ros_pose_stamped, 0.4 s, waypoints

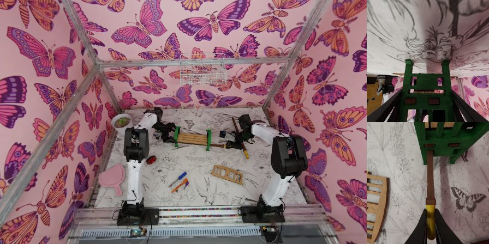R 359 -197 60, 6 46 -89, 99 -17 -2, 14. L 436 123 63, -10 -71 -70, 99 -14 0, 80. Camera -125 71 887, 64 0 -77, -2 -100 -2
right_pose: {position: {x: 0.3588, y: -0.1969, z: 0.0603}, orientation: {x: -0.744, y: -0.624, z: -0.177, w: 0.161}}
right_gripper: {position: 0.0143}
left_pose: {position: {x: 0.4359, y: 0.1226, z: 0.0628}, orientation: {x: 0.696, y: 0.605, z: -0.293, w: 0.253}}
left_gripper: {position: 0.0797}

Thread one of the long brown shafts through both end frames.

right_gripper: {position: 0.0000}
left_pose: {position: {x: 0.4330, y: 0.1104, z: 0.0660}, orientation: {x: 0.698, y: 0.602, z: -0.293, w: 0.254}}
left_gripper: {position: 0.0392}
